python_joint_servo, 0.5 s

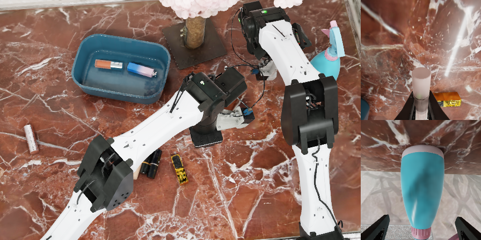R joints 9 137 121 -82 54 -80, 456 -371 116, 4 -81 -58, 100 5 -1, 87. L joints -53 143 137 -81 0 29, 295 -88 67, 3 -3 -100, -99 -14 -2, 18. Camera -128 3 1149, 40 -3 -92, -9 -100 0
right.servo_j([0.157, 2.390, 2.103, -1.431, 0.948, -1.393])
right.gripper.move(0.087)
left.servo_j([-0.917, 2.504, 2.386, -1.416, 0.001, 0.504])
left.gripper.move(0.018)

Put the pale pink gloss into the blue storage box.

right.gripper.move(0.088)
left.servo_j([-0.769, 2.200, 2.076, -1.252, -0.064, 0.800])
left.gripper.move(0.000)
